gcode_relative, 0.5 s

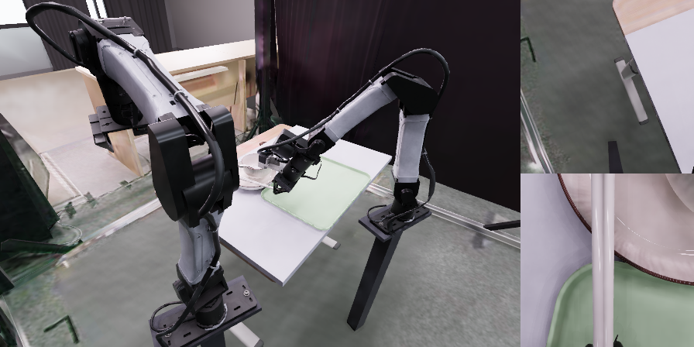R 275 -35 58, 42 25 -87, 53 -85 1, 9. L 278 346 337, 47 -3 -88, -3 -100 1, 92. Camera -321 368 614, 72 -41 -56, -49 -87 0

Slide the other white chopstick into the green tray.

T1 G91 G1 X-45.7 Y-48.6 Z1.7 A0.0 B0.2 C13.0 S0.0
